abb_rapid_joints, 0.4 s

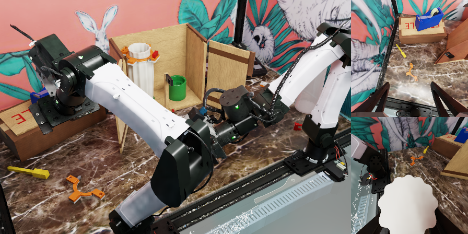R joints 78 84 37 19 4 3, 105 99 129, 27 84 -46, 95 -31 0, 57. L joints 23 56 76 -72 7 10, 223 368 278, 60 11 -79, 17 -98 -1, 86. Camera -474 480 797, 67 -40 -62, -51 -86 0
T_ROB_R: MoveAbsJ [78.2,83.9,36.6,19.1,4.0,2.7], vmax, fine, tool0;
T_ROB_R: g_MoveTo 56.9;
T_ROB_L: MoveAbsJ [22.7,56.0,75.6,-71.8,7.2,9.6], vmax, fine, tool0;
T_ROB_L: g_MoveTo 86.4;

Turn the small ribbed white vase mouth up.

T_ROB_R: MoveAbsJ [78.0,77.5,43.0,6.4,3.9,2.6], vmax, fine, tool0;
T_ROB_R: g_MoveTo 41.4;
T_ROB_L: g_MoveTo 86.7;
